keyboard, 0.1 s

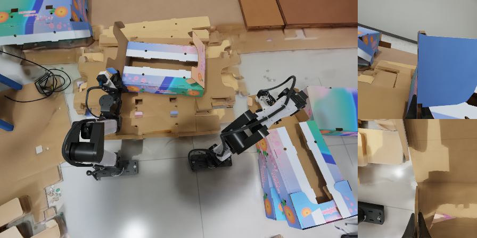R 395 867 334, -12 98 13, 98 10 19, 3. L -260 792 529, 2 -13 99, 95 -30 -6, 3. Camera 1017, 3 93 36, 100 -3 0

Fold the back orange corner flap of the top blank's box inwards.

R> d2 j2 x3 L> x3
